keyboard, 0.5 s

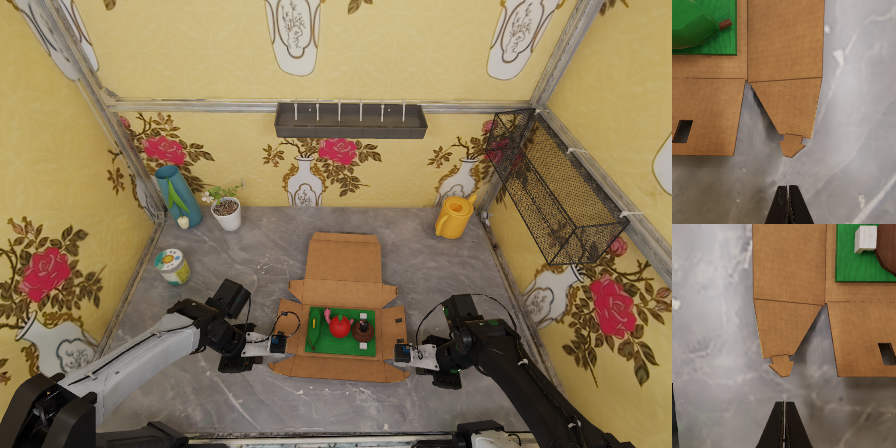R 210 779 235, -37 93 3, 6 -1 100, 0. L -174 779 257, 38 93 -2, -6 0 -100, 0. Camera 845, 1 75 66, 100 -1 0

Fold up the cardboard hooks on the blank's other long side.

R> f4 w4 i1 L> d2 f3 w2 i1
